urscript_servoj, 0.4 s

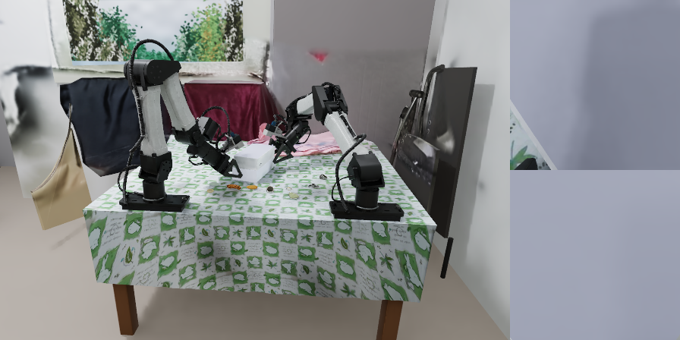R joints 20 150 128 -75 -49 -100, 402 -24 41, -34 68 -65, 89 46 2, 77. L joints -27 87 20 22 23 20, 255 105 28, 41 -64 -65, -84 -54 1, 76. Camera -919 -71 440, 94 8 -32, 9 -100 0
servoj([0.3556, 2.6138, 2.2363, -1.3083, -0.8546, -1.7486]) # right
rq_move(47) # right
servoj([-0.4766, 1.5234, 0.3521, 0.3882, 0.3943, 0.3489]) # left
rq_move(49) # left

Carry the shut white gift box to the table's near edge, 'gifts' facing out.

servoj([0.3569, 2.6609, 2.2554, -1.3164, -0.8714, -1.7559]) # right
rq_move(48) # right
servoj([-0.4874, 1.5527, 0.3512, 0.4338, 0.3864, 0.3430]) # left
rq_move(48) # left
